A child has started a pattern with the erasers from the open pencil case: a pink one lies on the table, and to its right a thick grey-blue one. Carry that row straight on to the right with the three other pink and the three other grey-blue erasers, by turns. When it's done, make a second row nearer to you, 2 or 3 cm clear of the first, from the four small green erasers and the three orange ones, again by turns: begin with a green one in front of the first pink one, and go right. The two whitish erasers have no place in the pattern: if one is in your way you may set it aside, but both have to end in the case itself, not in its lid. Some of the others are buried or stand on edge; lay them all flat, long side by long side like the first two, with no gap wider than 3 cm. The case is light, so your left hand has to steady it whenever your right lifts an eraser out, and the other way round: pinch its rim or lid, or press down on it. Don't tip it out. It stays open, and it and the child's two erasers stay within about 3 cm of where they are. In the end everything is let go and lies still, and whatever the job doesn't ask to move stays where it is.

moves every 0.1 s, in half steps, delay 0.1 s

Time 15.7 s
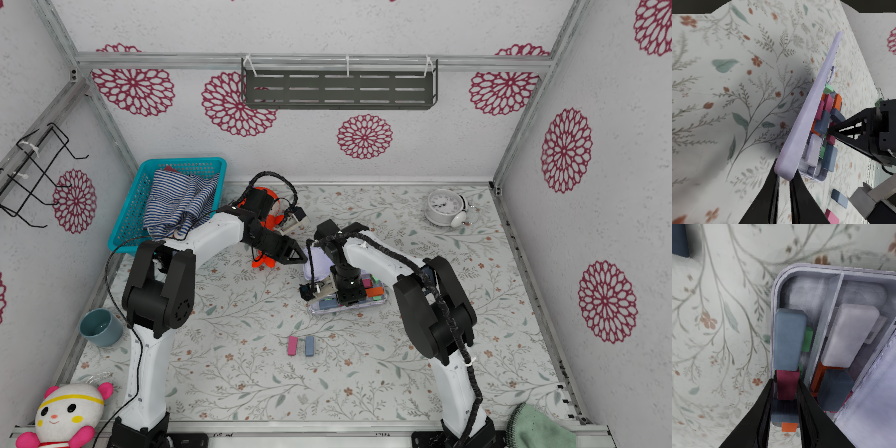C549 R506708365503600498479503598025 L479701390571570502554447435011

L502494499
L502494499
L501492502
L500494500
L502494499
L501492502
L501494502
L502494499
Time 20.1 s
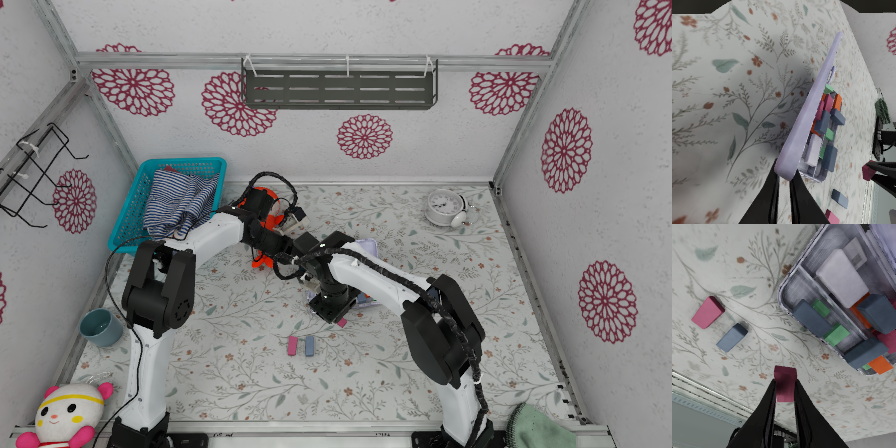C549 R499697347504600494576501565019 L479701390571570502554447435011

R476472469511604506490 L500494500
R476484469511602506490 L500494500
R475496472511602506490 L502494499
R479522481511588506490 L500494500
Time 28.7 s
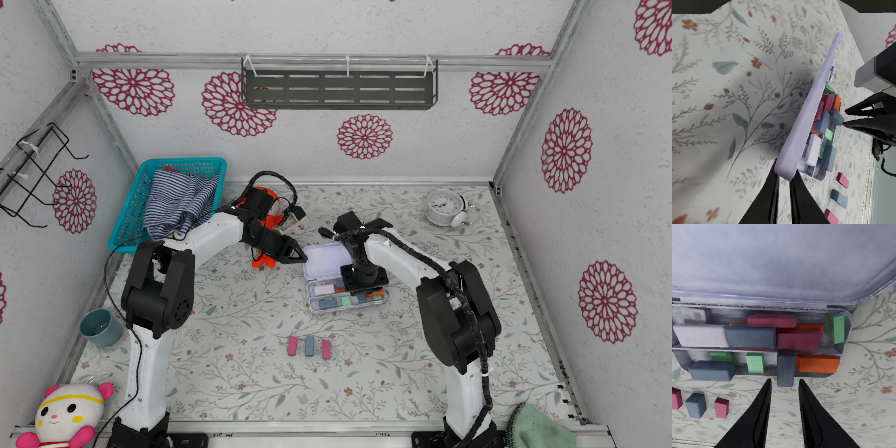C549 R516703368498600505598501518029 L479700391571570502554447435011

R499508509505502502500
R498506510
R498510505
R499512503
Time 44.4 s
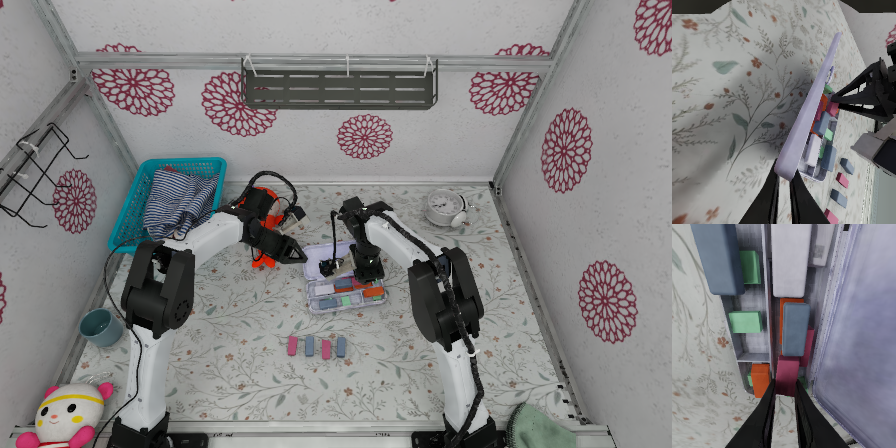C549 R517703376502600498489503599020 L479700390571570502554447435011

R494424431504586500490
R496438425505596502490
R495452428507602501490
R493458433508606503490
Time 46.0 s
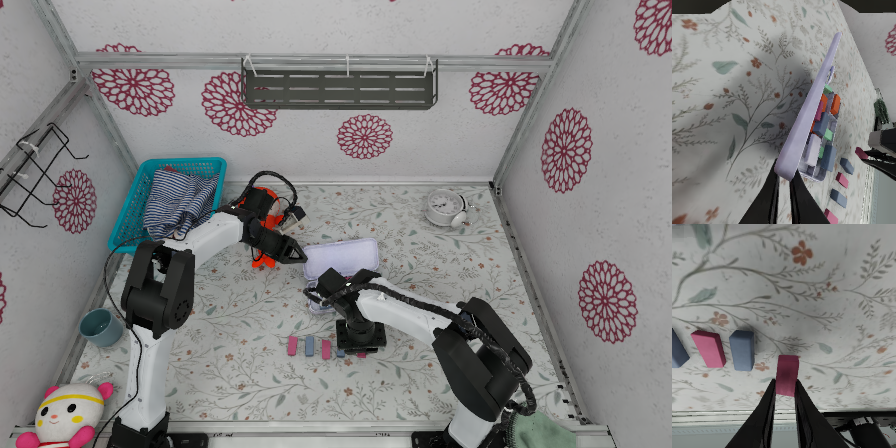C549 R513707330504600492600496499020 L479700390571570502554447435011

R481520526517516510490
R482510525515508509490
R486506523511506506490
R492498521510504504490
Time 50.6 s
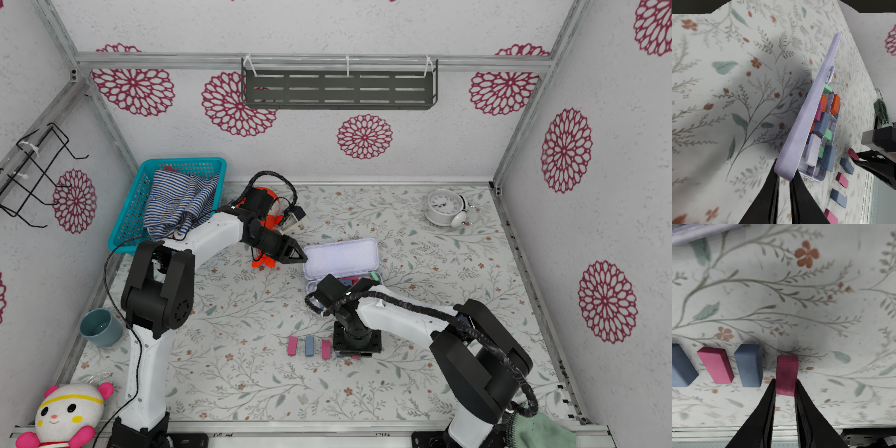C549 R511710331500600496600500493020 L479700390571570502554447435011

R497504514507502501490
R497502514507502501490
R497498514507502501490
R497496514507502501490
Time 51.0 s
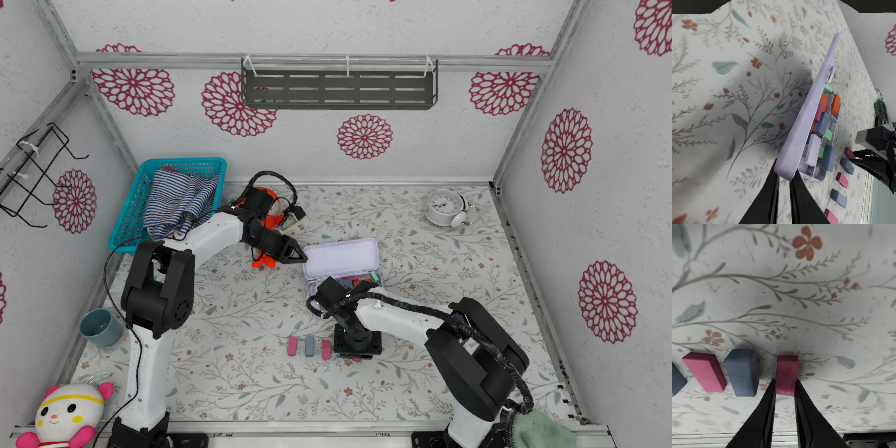C549 R511711331501600495600499493020 L479700390571570502554447435011

R497496514507502501490
R497496514507502501490
R497496514507502501490
R497496514507502501490
R497496514507502501490
R497496512507502501490
R497496512505502502490
R497496512505500502490
R497496512505500502490
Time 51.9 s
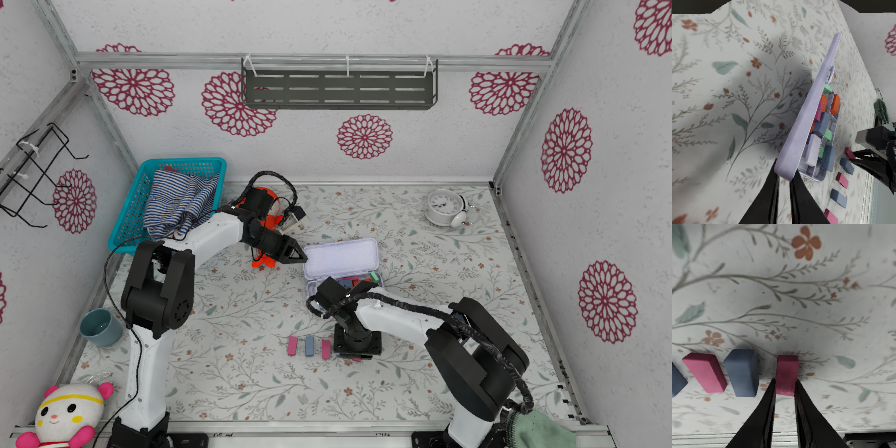C549 R511711331501600496600499492020 L479700390571570502554447435011

R496496510505500502490
R496496510505500502490
R496496510505500502490
R497496512505500502490
R497496512505500502490
R496496510
R496496510505500502490
R496496510505500502490
R496496510505500502490
R496496510505500502490
R496496510505500502490
R496496510
R495498509
R492480517509500505490
R490464522509502507490
R491444525510502509490
R499426518507504506490
R506446508502502504490
R512474497
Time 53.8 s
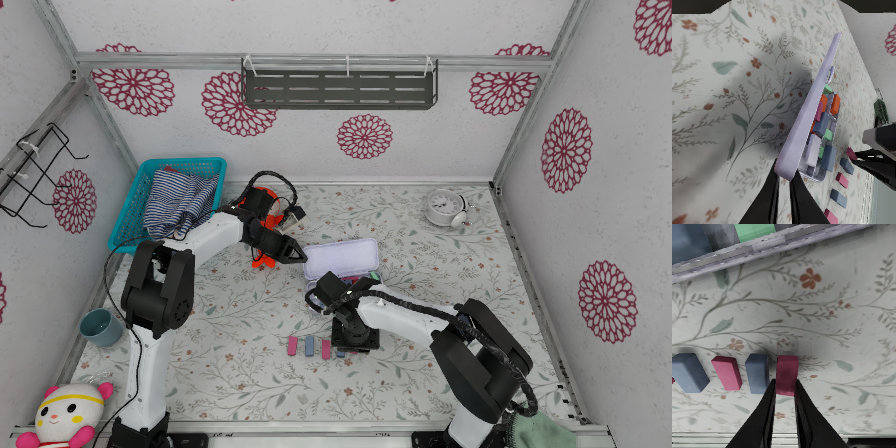C549 R509706336496600503600504492020 L479700390571570502554447435011

R518502486491500495490
R518510481491500493490
R517516480491498493490
R517518480488498492490
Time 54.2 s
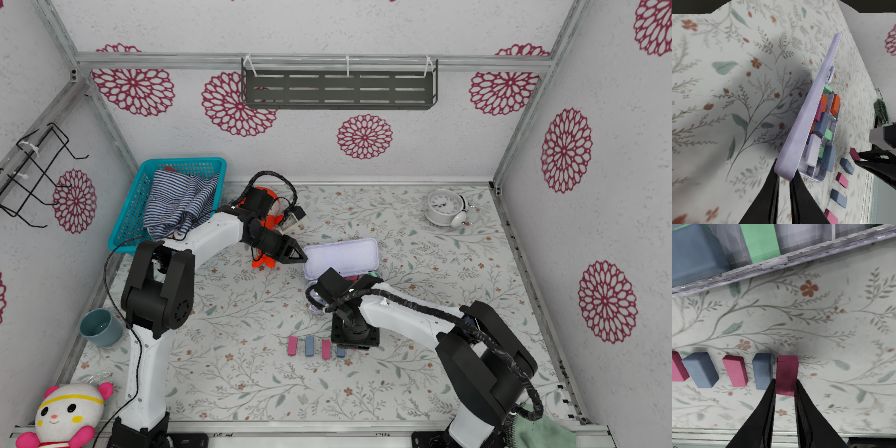C549 R509707336496600503600504491020 L479700390571570502554447435011

R515520478488498492490
R513518479489498494490
R513516479491498493490
R511514480491496495490
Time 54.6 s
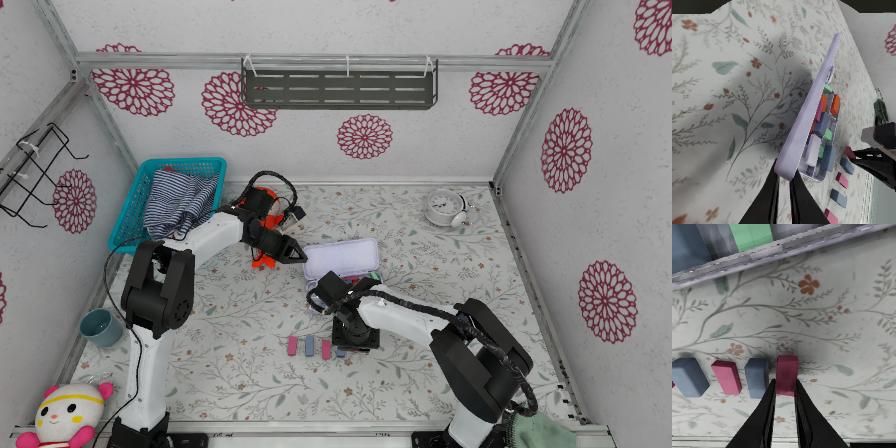C549 R510710336497600502600503491020 L479700390571570502554447435011

R511510480491498495490
R512506482491498495490
R512502482491498493490
R512502482491498493490
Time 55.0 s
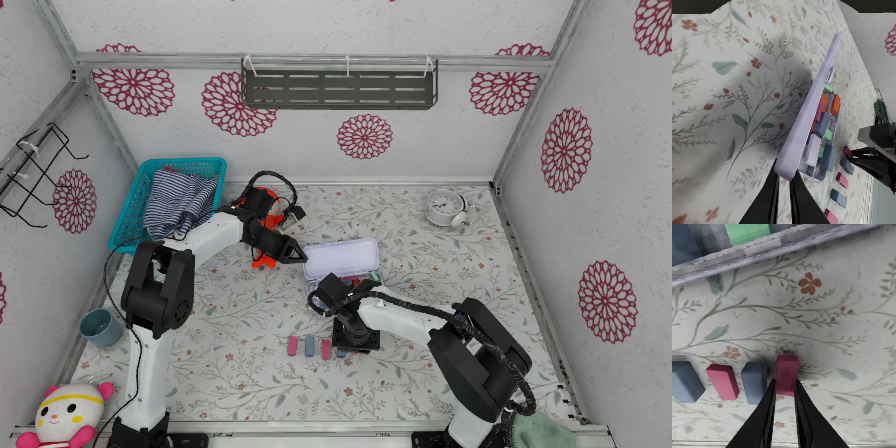C549 R510711336497600503600503491020 L479700390571570502554447435011

R514500481489498494490
R514500481489498494490
R512498482490498496490
R511498480490498496490
R511500480490498496490
R510500478490498496490
R510500478489498494490
R510500478489498494490
R511500480489498494490
R511498480491498495490
R511498480490498496490
R511498480491498495490
R512498482491498495490
R512498482491498495490
R514498481490498496490
R514498481489498494490
R513498479489498494490
R510498478490498496490
R511498480490498496490
R513498479489498494490
R511498480489498494490
R511484476489498494490
R512472473487498495490
R515474470487498495490
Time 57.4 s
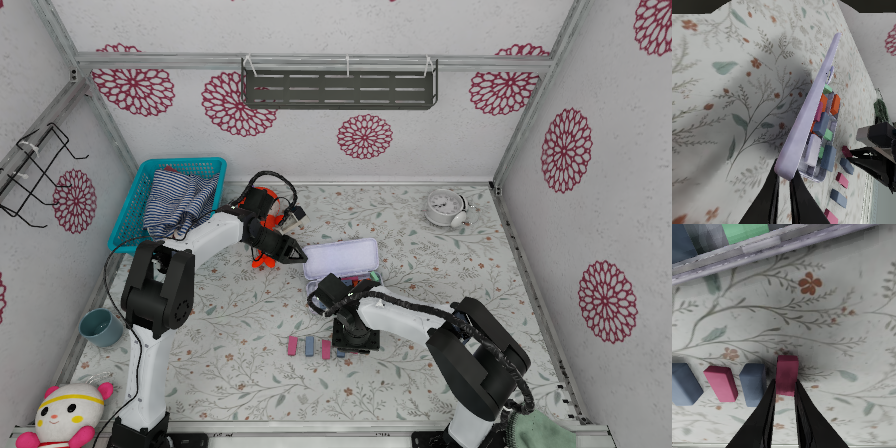C549 R510711335498600501600502491020 L479700391571570502554447435011

R513474470485498496490
R510480476488498497490
R508486479490498498490
R507488482490498498490
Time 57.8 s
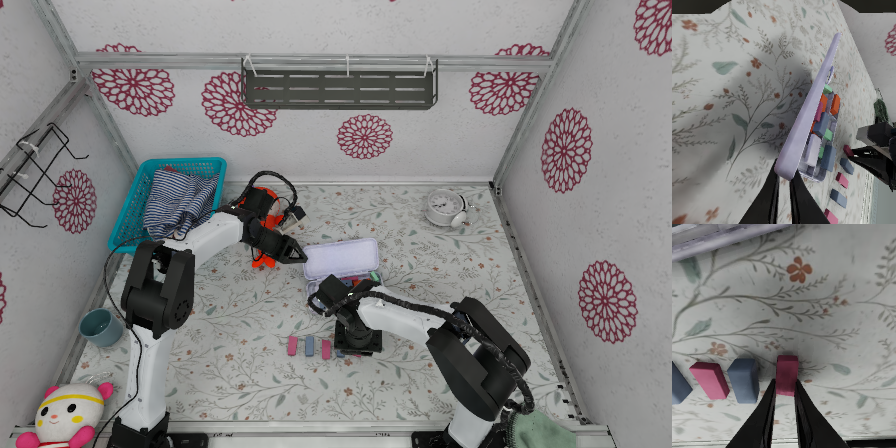C549 R512711334500600499600500491020 L479700391571570502554447435011

R506492484493498499490
R509496485494498496490
R509496485494498496490
R510496483492498497490
R512496482491498495490
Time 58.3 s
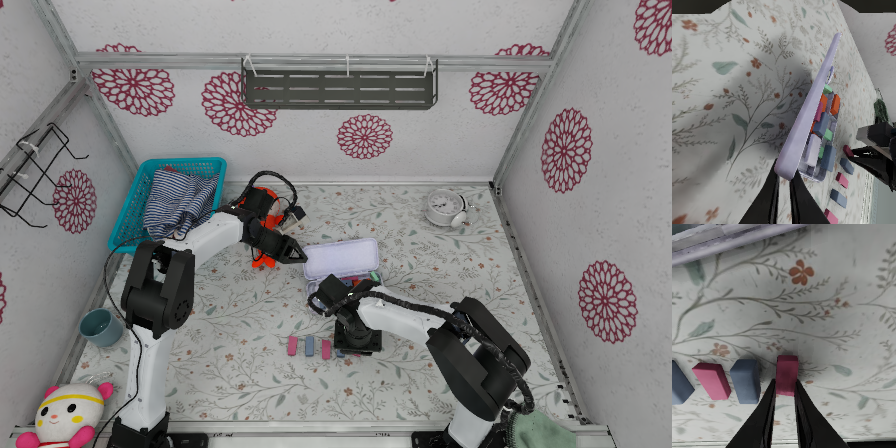C549 R511711334499600500600501491020 L479700391571570502554447435011

R512496482491498495490
R514496481491498495490
R514496481491498495490
R513496479491498495490
R513496479491498495490
R513496479490498496490
R514494481490498496490
R513494479491498495490
R513494479491498495490
R512496477490498496490
R513494479490498496490
R513496479491498495490
R513494479491498495490
R513496479490498496490
R513494479490498496490
R513494479490498496490
R512494477490498496490
R513494479491498495490
R512494477490498496490
R513494479490498496490
R513494479491498495490
R513494479491498495490
R512494477490498496514
R513494479490498496513
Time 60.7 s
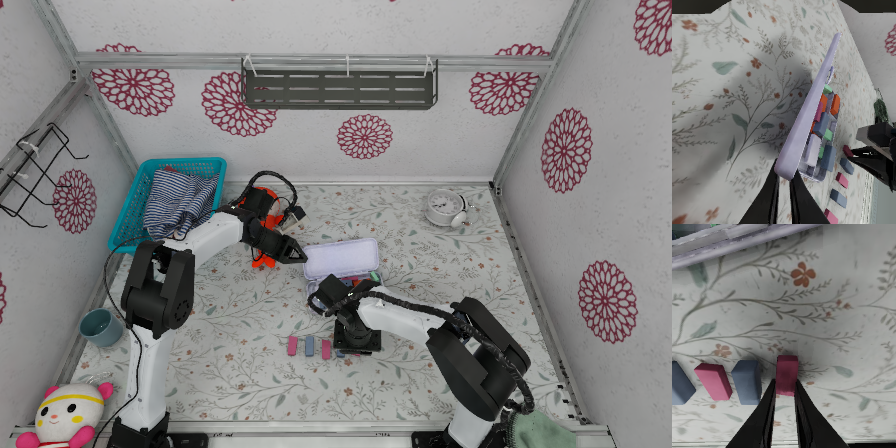C549 R511711335499600500600501491022 L479700391571570502554447435011

R513494479490498496510
R513494479491498495500
R512494477490498496500
R512494477490498496500
R508478483492498497500
R503460488496498500500
R503438488494498501500
R500414489494498502500
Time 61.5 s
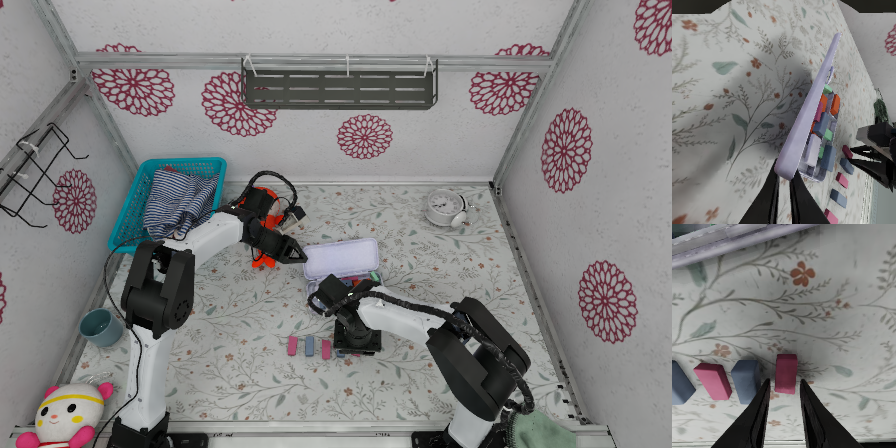C549 R511710334500600500600500491032 L479700391571570502554447435011

R499398507497494503523
R504392520498492501523
R509418542502488499513
R513446555506484498500
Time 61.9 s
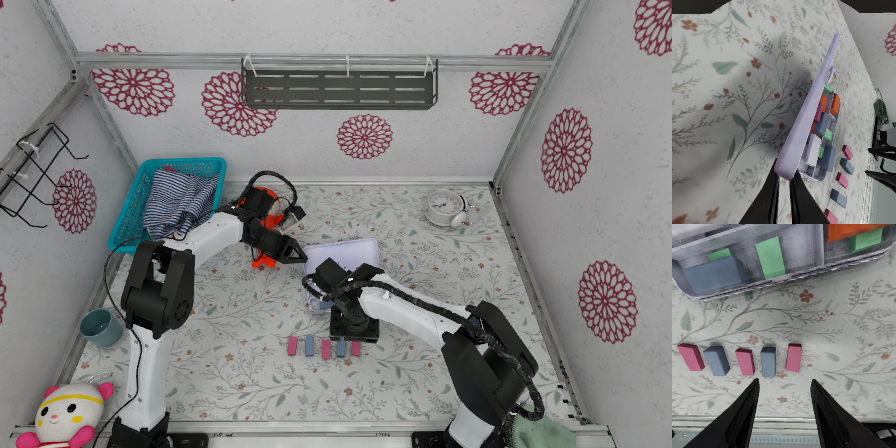C549 R508697340495600505600505493054 L479700391571570502554447435011

R514472564508480494500
R513486545503482492500
R506490554507482495500
R498486566511482500500
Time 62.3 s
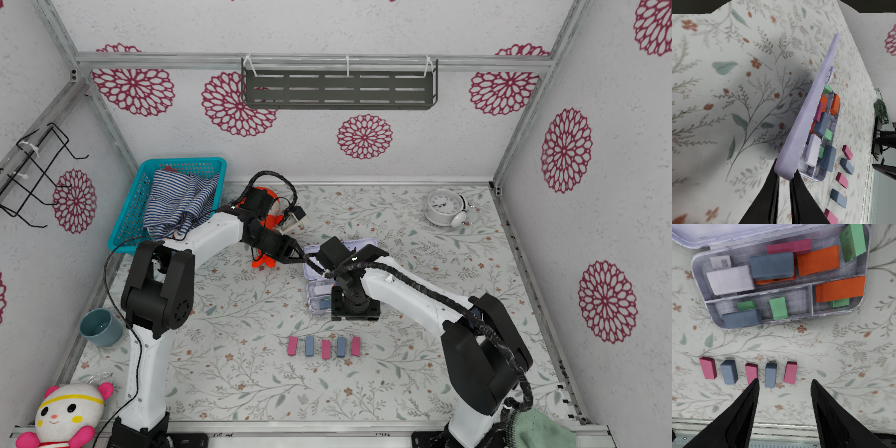C549 R509695350497599510600503500054 L479700391571570502554447435011

R493486586517480504500
R494486572514482503500
R492492569514482503500
R491494565514482503500
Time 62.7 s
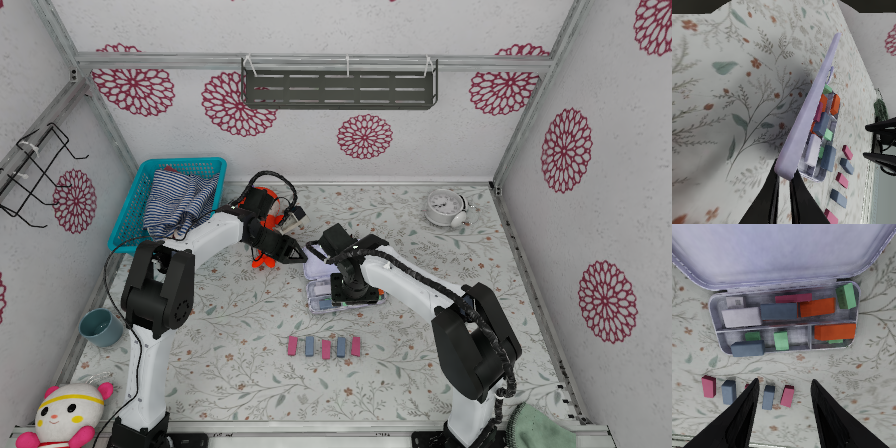C549 R508695361494598518600504508054 L479700391571570502554447435011

R491494567515484504500
R495492550510488504500
R494496542510490502500
R493498534509490501500
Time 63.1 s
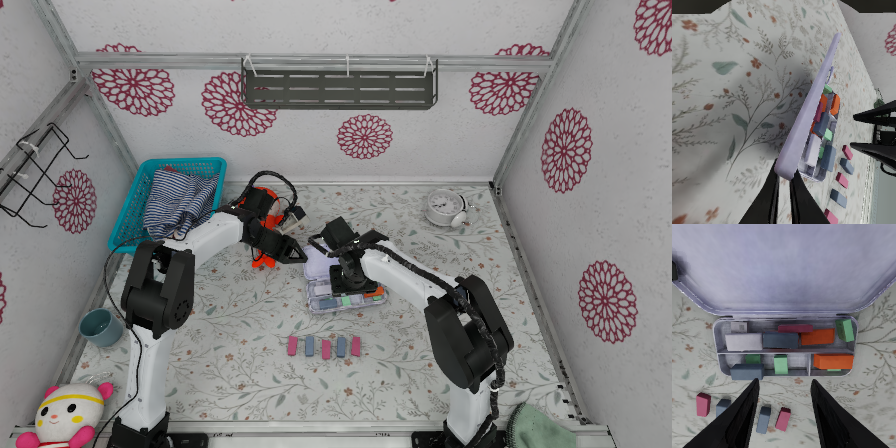C549 R508697368492597523599505513054 L479700391571570502554447435011

R494502533508490499500
R495502530508492499500
R499498522504494500500
R500500515504496498500
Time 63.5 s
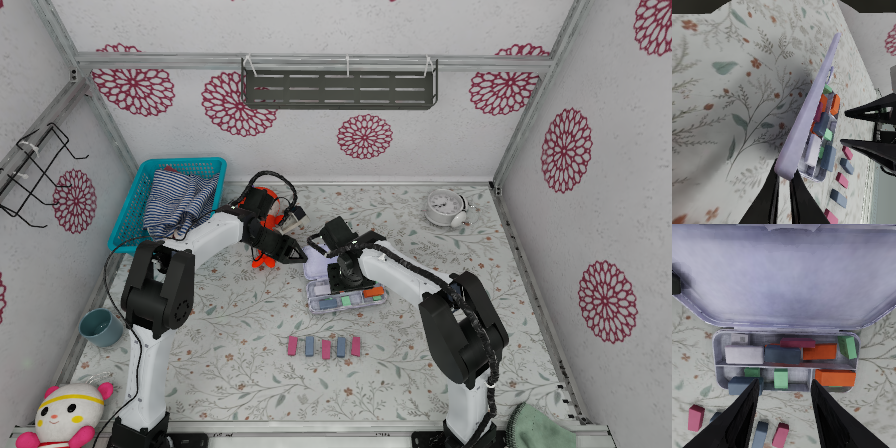C549 R506699372492596527598504517054 L479700391571570502554447435011

R504504509
R504510505500498496500
R504512500
R506514498498498494500
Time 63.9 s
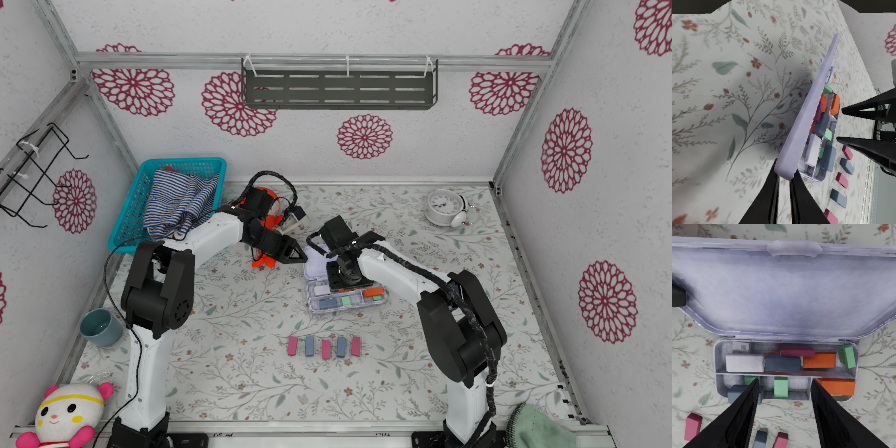C549 R506700374492595530598503517054 L479700391571570502554447435011

R506516493498496494500
R505514491496496495500
R504510490494496496500
R504506490495498498500
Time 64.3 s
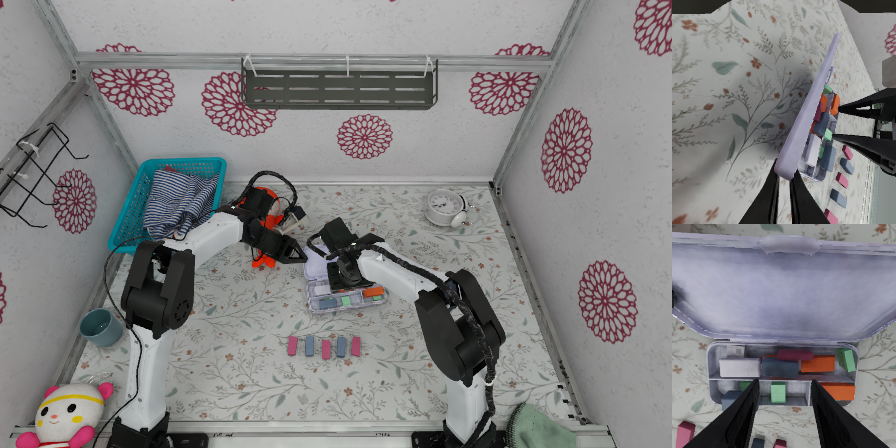C549 R506701375493595531599501517054 L479700391571570502554447435011

R502504490495498498500
R502504490495498498500
R502504490495498498500
R504504490495498498500
R504504490495496498500
R503504488495498498500
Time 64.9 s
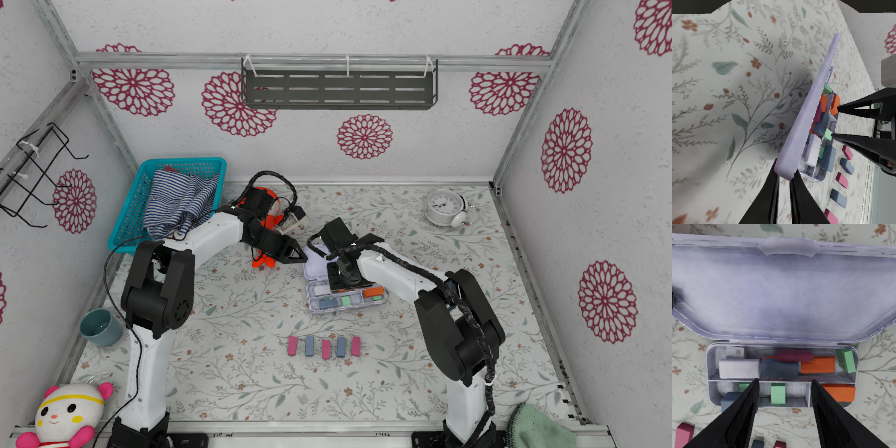C549 R506701375493595532599501517054 L479700391571570502554447435011

R502504488494496496500
R502502488495496498500
R504502490493498499500
R504502490493498499500
R502502488493496499500
R502502488493496499500
R501502487493496499500
R501502487493496499500
R501502487493496499500
R502502488493496499500
R502502488493496499500
R502502488493498499500
R502502488493498499500
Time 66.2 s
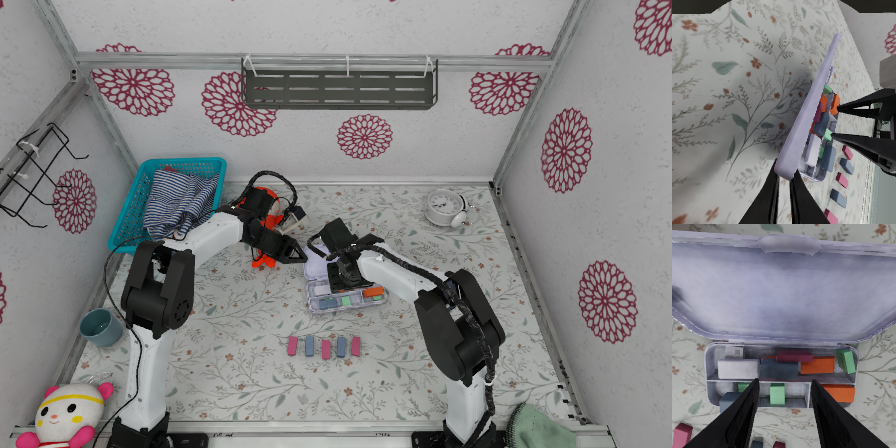C549 R507701375494595532598501518054 L479700391571570502554447435011

R502502488493498499500
R502502488493498499500
R500502489493498499500
R500504485492500497500
R500506485490504496500
R498504490492506497500
R495500498494508501500
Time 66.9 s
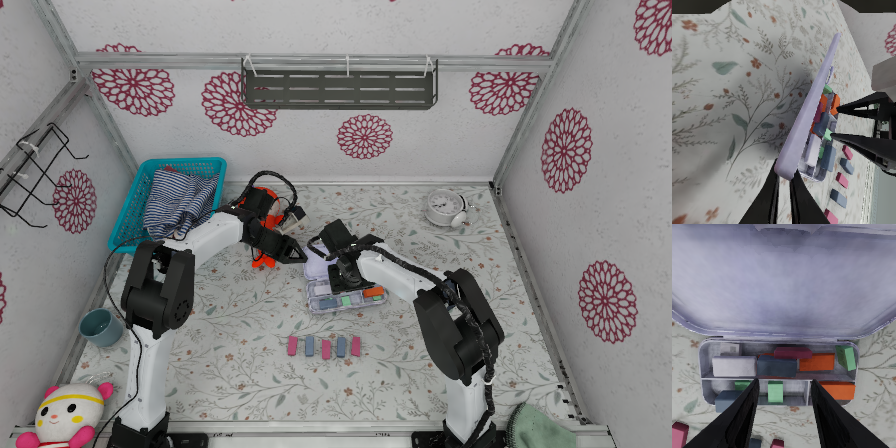C549 R508703373496596528599499517054 L479700391571570502554447435011

R488498507499508503500
R483496512502510504500
R482500514504508505500
R480500515504508505500
